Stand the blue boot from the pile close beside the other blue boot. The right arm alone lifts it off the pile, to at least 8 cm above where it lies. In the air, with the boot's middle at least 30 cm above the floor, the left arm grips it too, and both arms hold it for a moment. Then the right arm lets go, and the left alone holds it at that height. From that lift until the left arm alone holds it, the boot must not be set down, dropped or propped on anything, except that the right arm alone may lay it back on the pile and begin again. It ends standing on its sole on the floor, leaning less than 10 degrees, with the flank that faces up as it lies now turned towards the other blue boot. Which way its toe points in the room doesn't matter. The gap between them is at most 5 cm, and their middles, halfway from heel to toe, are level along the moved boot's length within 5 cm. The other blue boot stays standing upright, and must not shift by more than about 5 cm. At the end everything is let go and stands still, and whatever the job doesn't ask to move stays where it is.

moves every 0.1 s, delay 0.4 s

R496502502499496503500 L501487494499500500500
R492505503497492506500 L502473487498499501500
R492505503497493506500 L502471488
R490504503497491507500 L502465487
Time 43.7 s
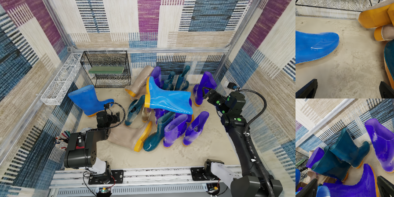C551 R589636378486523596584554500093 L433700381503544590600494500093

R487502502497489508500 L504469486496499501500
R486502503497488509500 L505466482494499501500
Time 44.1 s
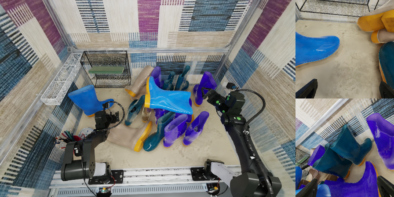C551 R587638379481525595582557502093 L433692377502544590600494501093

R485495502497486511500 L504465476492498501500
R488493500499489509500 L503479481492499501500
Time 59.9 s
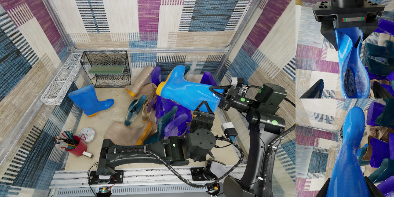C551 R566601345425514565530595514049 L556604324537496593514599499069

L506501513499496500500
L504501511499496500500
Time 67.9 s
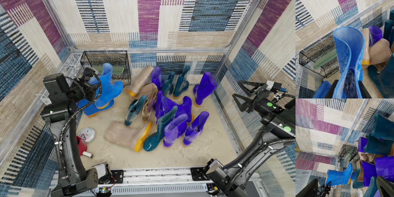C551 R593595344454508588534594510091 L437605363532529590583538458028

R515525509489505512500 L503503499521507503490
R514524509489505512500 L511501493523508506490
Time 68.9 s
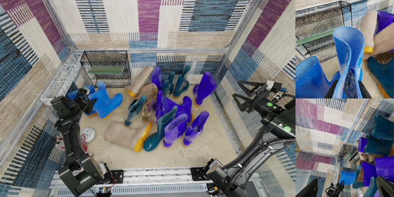C551 R593595344454508588534594510091 L420646370538526589589517457028

R514525509489504512500 L511481494513504507490
R514525509489505512500 L508489495508502504490
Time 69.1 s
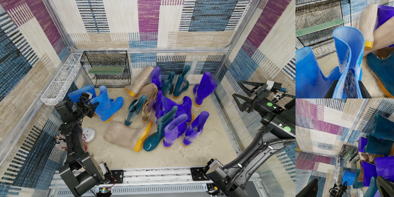C551 R593595344454508588534594510091 L420653369538527589589516457028

R513525509489505512500 L506496495503501501490
R512523507490505511500 L505502495500500499490
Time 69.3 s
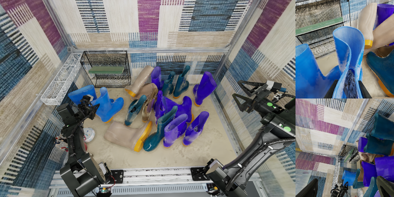C551 R593595344454508588534594510091 L421655368537525589589518458028

R512520507490505510500 L506499496501501500490
R512520507490504510500 L506501495
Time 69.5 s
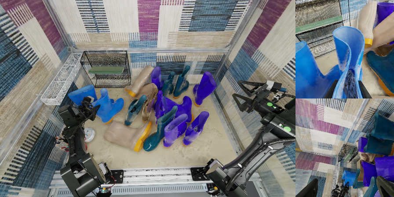C551 R593595344453508588533594510091 L421657368537526589589518458028

R511519507491504510500 L506501495
R509517505492504508500 L506501495
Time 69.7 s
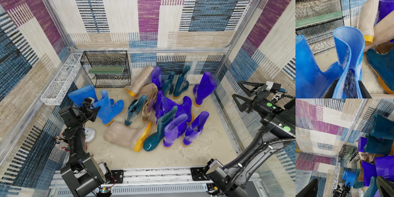C551 R594596344454508588532594508091 L421660367536527589590516459028

R509516505492504508500 L506501496
R511517506492504508500 L506501496
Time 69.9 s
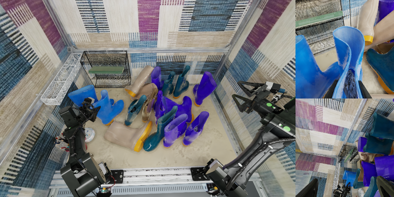C551 R594597344454508588532595508091 L421660367536527589590516459028

R510517506492504508500 L505501497
R509516505492504508500 L504501497
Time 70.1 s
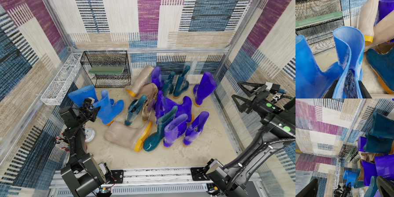C551 R594597344454508588531595507091 L421660367536527589590516459028

R509516505492504508500 L504501497
R509516505492504508500 L504501497
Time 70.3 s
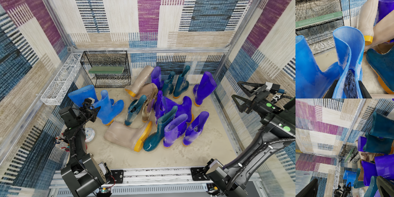C551 R594597344454508588531595507091 L421660367536527589590517459028

R509516505492504508500 L504501497
R509516505492504507500 L504501497
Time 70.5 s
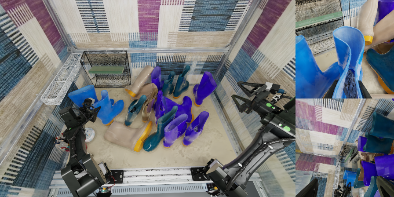C551 R594597344454508588531595507091 L421660367536527589590517459028

R509516505492504507500 L503501498
R509515506493504507500 L503500499
R509515506493504508500 L502501499
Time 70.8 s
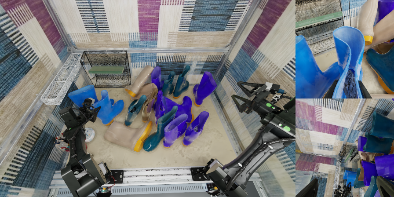C551 R594597344454508588531595507091 L421660367536527589590517459028

R509515506493504508500 L502500499
R512517507492504508500 L502501499
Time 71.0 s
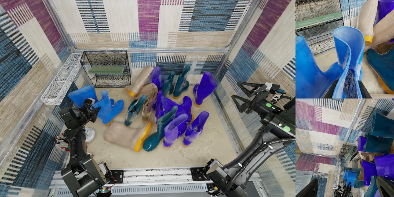C551 R594597344454509588531595507091 L422660367536526590590518459028

R512518507491504509500 L502501499
R511518507492504508500 L502501499
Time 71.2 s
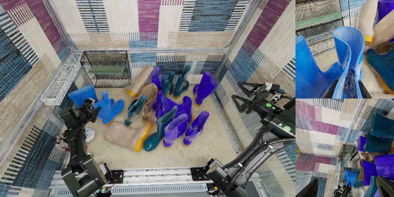C551 R594597344454509588531595507091 L422660367536526590590518459028

R508516505492504508500 L502501499
R509516505492504508500 L502501499
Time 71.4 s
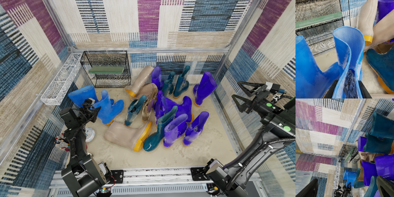C551 R594597344454508588531595507091 L422660367536526590590518459028

R510516506492504508500
R510516506492504508500
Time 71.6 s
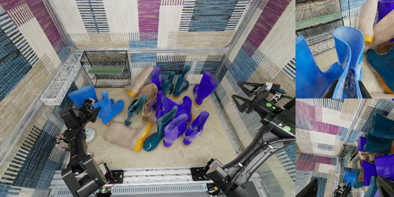C551 R594597344454508588531595507091 L422660367536526590590518459028

R509516505492504508500
R509516505492504508500 L501500499499500499535
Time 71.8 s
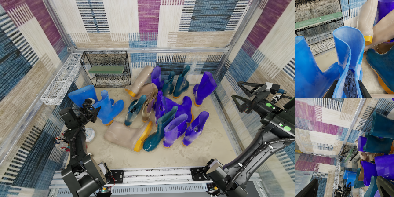C551 R594597344454509588531595507091 L422660366536526590590518459028

R509516505492504508500 L500500500500500500535
R509516505492504507500 L499500500500500501527
R509516505493504507500
R508514505493504507500 L496490494
R507513504494503506500 L494480489
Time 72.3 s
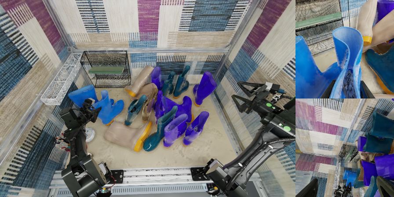C551 R594597344454509588531595507091 L422660366536526589590517459047

R508513505494503506500 L493465482501499501500
R508513505494503506500 L490452479502498502500
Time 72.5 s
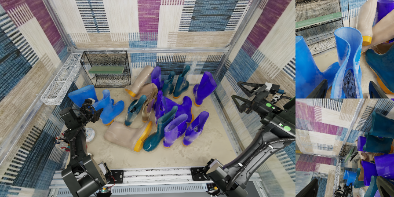C551 R594598345454509588530595506091 L422660366536526589590517459061

R507512504494503506500 L491446477501496502500
R507513504494503506500 L493447476499494501500
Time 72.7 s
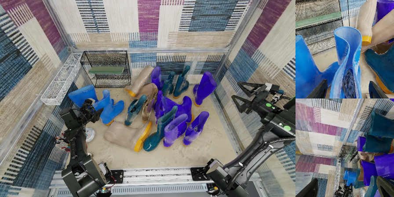C551 R594598345454509588530595505091 L422660366537527589590516459061

R507512504494503506500 L494451476498491499500
R507512504494503506500 L494453476497489498500
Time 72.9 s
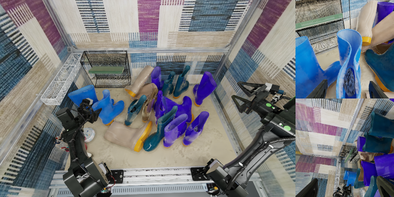C551 R594598345454509588530595505092 L420655363535526590590516460061

R507512504494503506500 L495470483497492498500
R506512504494503506500 L496486491496494497500
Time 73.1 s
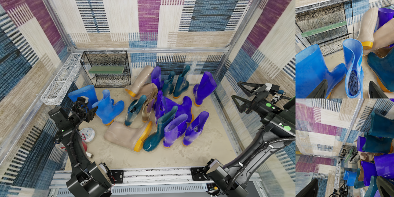C551 R594598345454509588529595505092 L418645360531524592591519464061

R506512504495503506500 L496501496496497497500
R507512504494503506500 L496503499496497498500
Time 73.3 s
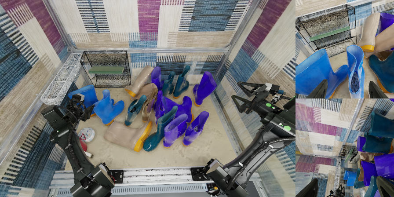C551 R594598345454509588529595505092 L417637356527524593592521468061

R508513504494503506500 L495500500497497499500
R508512505494503506500 L495499500498497500500
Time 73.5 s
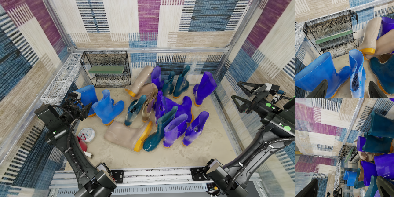C551 R594598345454509588529595505092 L417630354524523594593521471061

R506511503495503505500 L495498500
R506511503495503505500 L495497501
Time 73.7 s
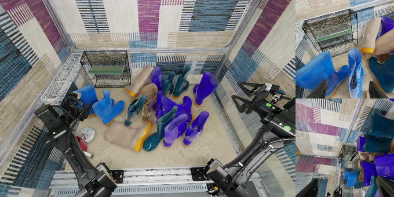C551 R595598345454509589529596505092 L417631353524524594594519471061

R507511504495503505500 L495497501
R507512505495503506500 L495497500
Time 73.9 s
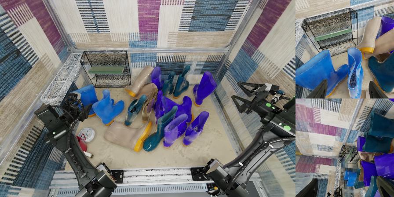C551 R595599345454509588529596505092 L417631353524525594594518471061

R507512505495503506500 L495497500
R508512505494503506500 L495497501
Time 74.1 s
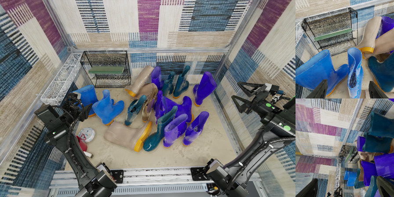C551 R595599345454510588529596504092 L417632353524525594594518471061

R507511504494503505500 L495497501
R507511504495503505500 L495497501
R506510503495503504500 L495497501
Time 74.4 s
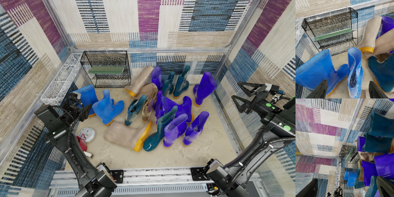C551 R595599345454509589528596504092 L417632353524525594594518471061

R506510503495503504500 L495497501
R507511504495503505500 L496497501
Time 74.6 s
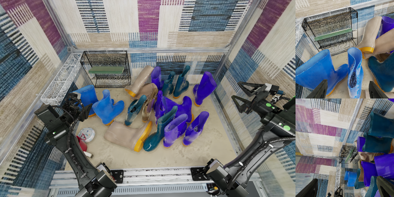C551 R595599345455509589528596504092 L417632353524525594594518471061

R505509503495503505500 L497497500
R506509503495503505500 L498498500
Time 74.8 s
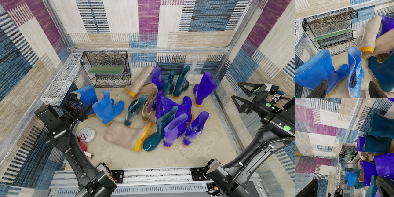C551 R595599345455510589528596504092 L417632353524525594594518471061

R507510504495503505500
R507510504495503505500
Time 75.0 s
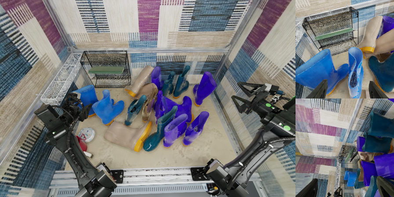C551 R595599345455510589528596504092 L417631353523526594594518472061

R506510504495502505500
R507510504495502505500
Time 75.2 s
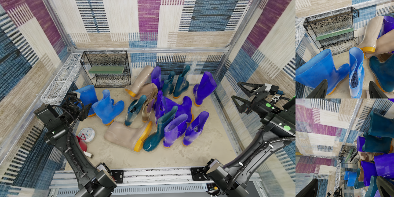C551 R595599345455510589528596504092 L416631353522526594595518473061

R506510504495503505500
R505509503495502505500
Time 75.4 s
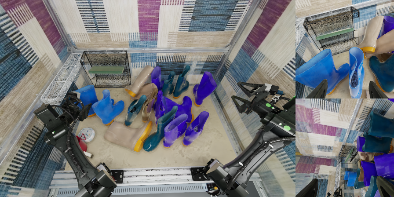C551 R595599345455510589528596504092 L416631353522526594595518473061

R505509503495502505500
R506510504495503505500
R504509502496502504500
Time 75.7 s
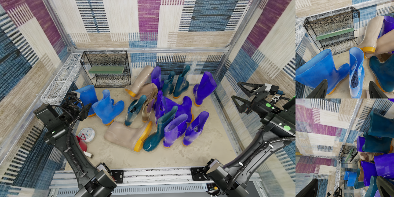C551 R595599345455510589528596504092 L416631353522526594595518473061

R505509503496503505500
R507510504495503505500
R507510504495502505500
R507511504495503505500
R506510503495502505500
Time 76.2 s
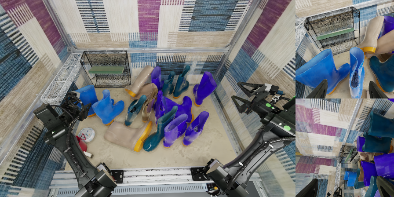C551 R595599345455510589528596504092 L416631353522526594595518473061

R505510503495502505500
R506510504495502505500
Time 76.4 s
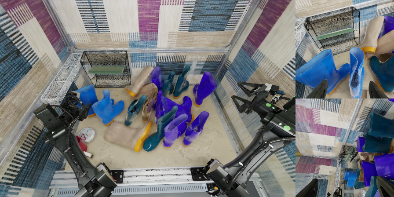C551 R595599345455510589528596504092 L416631353522526594595518473061

R504509503495502505500
R505509503495502505500
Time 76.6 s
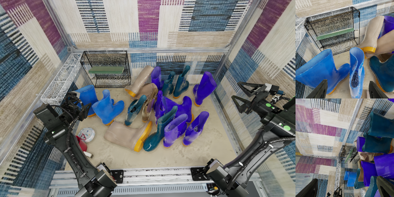C551 R595599345455510589528596504092 L416631353522526594595518473061

R505509503495503505500
R505509503495503505500
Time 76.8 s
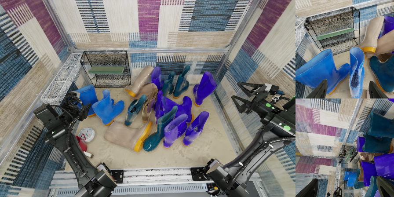C551 R595599345455510589528596504092 L416631353522526594595518473061

R505509502496502505500
R506510504495502505500
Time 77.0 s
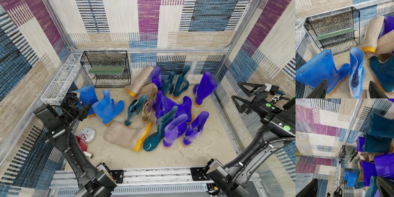C551 R595599345455510589528596504092 L416631353522526594595518473061

R506510504495502505500
R506510504495502505500
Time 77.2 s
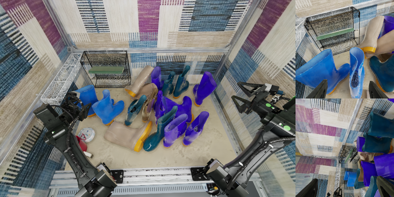C551 R595599345455510589528596504092 L416631353522526594595518473061

done
